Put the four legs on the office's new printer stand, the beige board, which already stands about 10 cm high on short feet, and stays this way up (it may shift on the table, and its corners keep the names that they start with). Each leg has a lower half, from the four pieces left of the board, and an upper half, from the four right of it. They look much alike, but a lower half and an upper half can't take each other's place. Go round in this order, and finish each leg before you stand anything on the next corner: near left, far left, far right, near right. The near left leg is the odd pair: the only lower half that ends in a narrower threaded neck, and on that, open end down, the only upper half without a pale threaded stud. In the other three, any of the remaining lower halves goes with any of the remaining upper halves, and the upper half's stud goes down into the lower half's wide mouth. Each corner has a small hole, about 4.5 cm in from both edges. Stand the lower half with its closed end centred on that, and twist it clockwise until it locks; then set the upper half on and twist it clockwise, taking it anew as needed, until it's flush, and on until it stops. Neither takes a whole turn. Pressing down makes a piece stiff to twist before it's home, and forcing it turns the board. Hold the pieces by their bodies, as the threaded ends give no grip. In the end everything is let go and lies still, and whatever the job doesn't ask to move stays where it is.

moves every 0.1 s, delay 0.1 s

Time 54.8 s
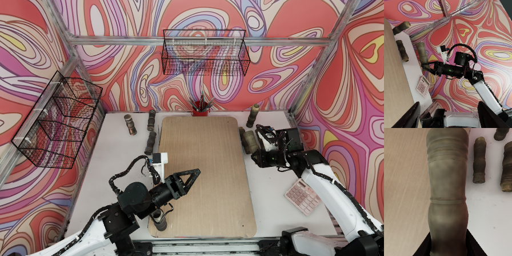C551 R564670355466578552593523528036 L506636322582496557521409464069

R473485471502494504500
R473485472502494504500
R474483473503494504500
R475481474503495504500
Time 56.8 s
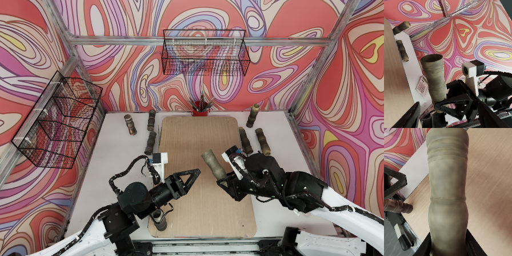C551 R526651321436566540571530563036 L506636322582496557521409464069

R492478501505501507500
R492478501505501507500
R492479501505501507500
R492479501505500507500
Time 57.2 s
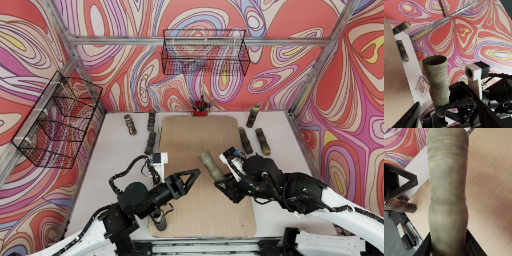C551 R524650320435565539570530565036 L506636322582496557521409464069

R494480503505501507500
R496481505505502507500
R498482505505502506500
R498482505505502506500
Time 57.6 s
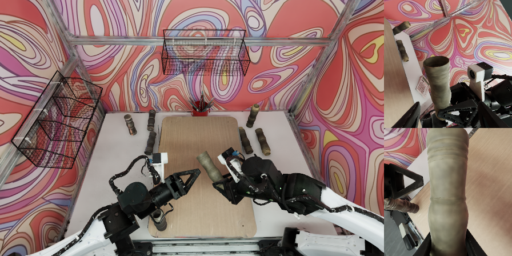C551 R523649319434564539569531566036 L506636322582496557521409464069

R498483505505501506500
R498483505504501506500
R499484504504501505500
R500487503503501504500
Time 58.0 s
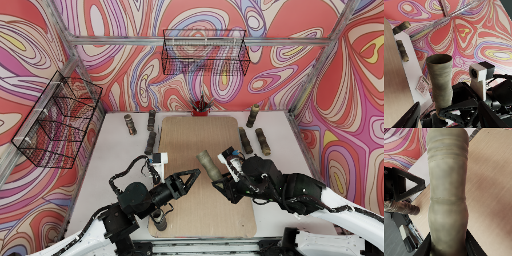C551 R522647320433562541569531566036 L506636322582496557521409464069

R501492502502501503500
R501496501
hold
hold
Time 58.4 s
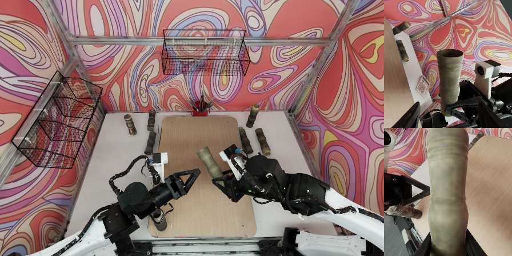C551 R522645320431559542568532566036 L506636322582496557521409464069

R501502500
R500502500
R500502499
R500502499
R500502500
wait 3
L507498504
L514496508501500500500
L521496513
L522493514503500498500
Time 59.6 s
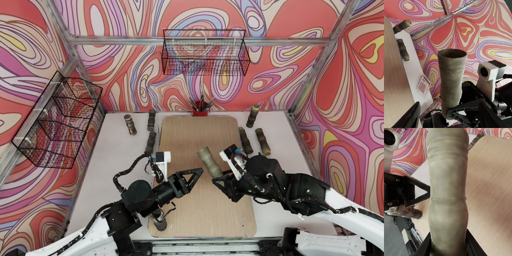C551 R522645320431559542568532566036 L510638324582499557523409466069

L518490513504500497500
L514486510504500496500
L510483508505500495500
L508485507504499495500
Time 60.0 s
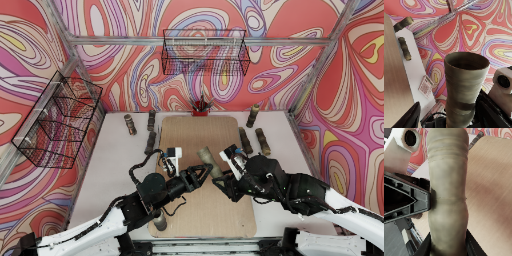C551 R522645320431559542568532566036 L516638329582500557524409466069

L507490506504499497500
L504491504503500497500
L504490504503500497500
L505491504503500497500
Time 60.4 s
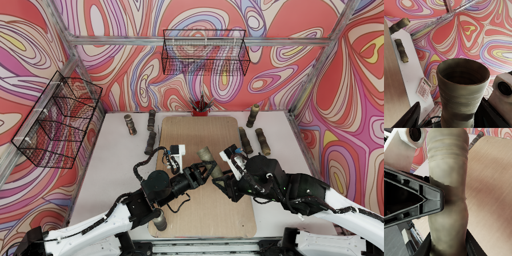C551 R522645320431559542568532566036 L519638330582499557523409465069

L506492506503499497500
L505493505502499498500
L502492503502500498500
L500491501503500497500
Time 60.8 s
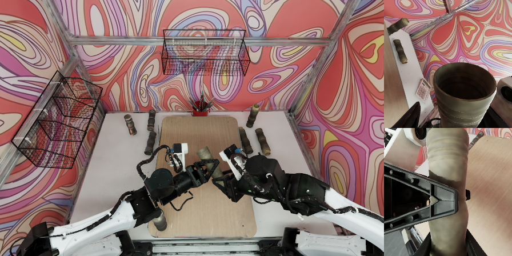C551 R522645320431559542568532566036 L521637332582499557523409465069

L499493501502500498494
L499495501502499498494
L499496501502499499488
L499496501502500499488
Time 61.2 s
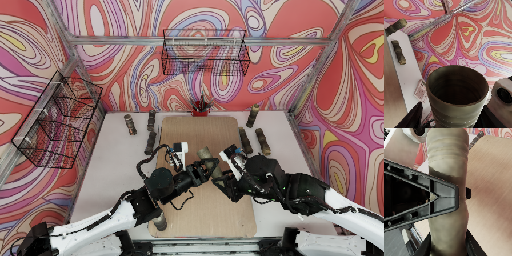C551 R522645320431559542568532566036 L521636332582498557522409464062

L500498500501500499488
L500499500501500499488
L500500500500500500488
L500502501500500500488
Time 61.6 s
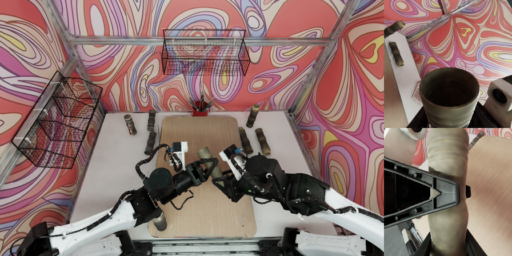C551 R522645320431559542568532566036 L520635332582495557521410463041

L500503501500500501488
L500502499500500500488
L500501499500500500488
L500501499500500500494
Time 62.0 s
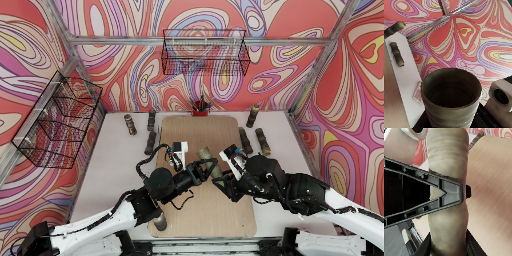C551 R522645320431559542568532566036 L521635332582496557522410463035

L499501500500500500494
L499501500500500500494
L499501500500500500504
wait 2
R501501500500500500530
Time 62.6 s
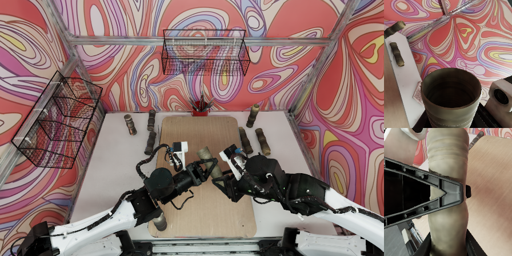C551 R522645320431559542568532566036 L521635332582496557522410463036

R501501500500500500530
R500501499500500500518
R501501500
hold
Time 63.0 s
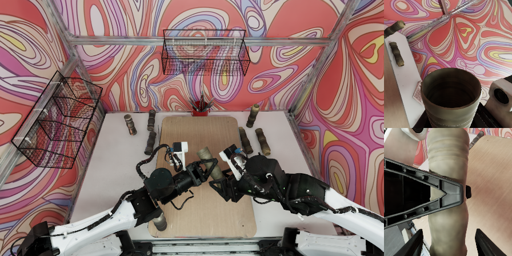C551 R522645320431559542568532566065 L521636332582496557522410463036

hold
R509492494
R517484489
R525477484501500500500
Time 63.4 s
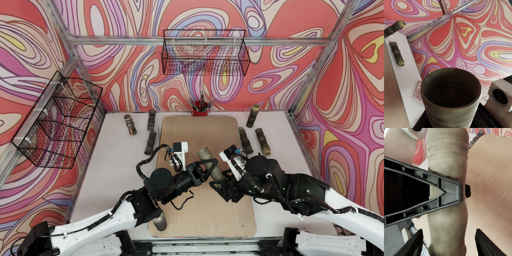C551 R523645319432560542568532566065 L521636332582496557522410463036

R529471483502500500500
R521476487508495499500 L495501500494503502500
R513487493513491496500 L491503501489507503500
R507497497518487494505 L489506501484511506500
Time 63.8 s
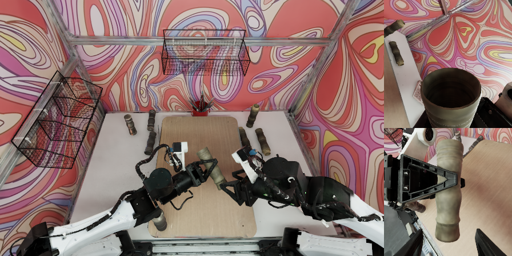C551 R530638315429556542565530569065 L520636331583497556521409463036

R502501499520484493505 L492507498481515507500
R500502499522483494500 L496511493478518508500
R498496499523482496500 L498518489476520509500
R497493499524481497500 L499522488474519509500
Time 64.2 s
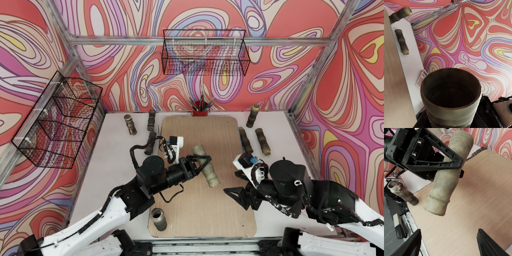C551 R532640315427554541555510583069 L515637333589510545523406476036

R496492499524481498500 L500524488473519509500
R496493498524481498500 L502524488473518510500
R495494497524480498500 L502522488473518510500
R494493497524480498500 L505518487473518509500
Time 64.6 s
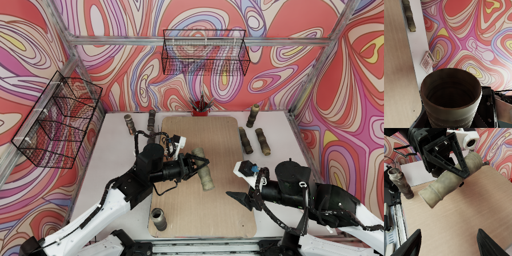C551 R533641315423549540542492591069 L515642332593523529527404491036

R493493498524479498500 L506516488473517508500
R492492497524479498500 L509515488473518508500
R492492497525479498500 L509515489473518507500
R492493496524478498500 L509515490473517506500
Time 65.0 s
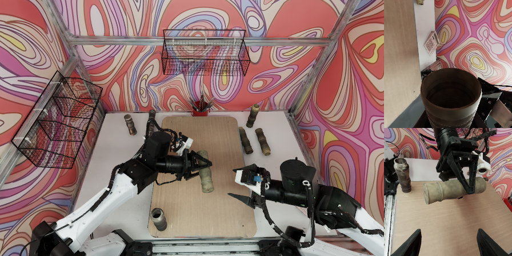C551 R533640315417543535522469592069 L518646332594535506534406509036

R492493496524478498500 L508516490473517505500
R492493496524478498500 L507516490472516505500
R491494495523479498500 L505514491473515504500
R492496495517483498500 L502511491477511504500
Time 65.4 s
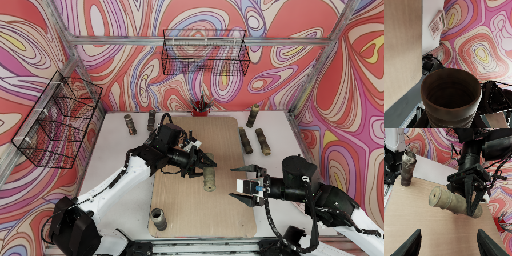C551 R532639315413539529505448585069 L522651332592537485540411524036

R492497496515486499500 L500508490479510504500
R493497496513487499500 L501505490481509505500
R494497498513488499500 L502504493480509505500
R495498498511489499500 L501506493481508505500
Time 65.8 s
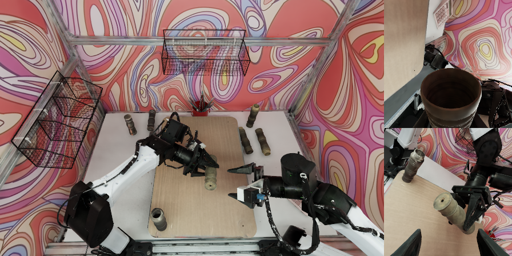C551 R531639315410538523494437577069 L524653333589538474545416530036

R495499498514487498500 L498505490484506504500
R495498497517485498500 L496503489486504503500
R494499498520483498500 L495500490489503502500
R493498497521481497500 L497499492490502502500
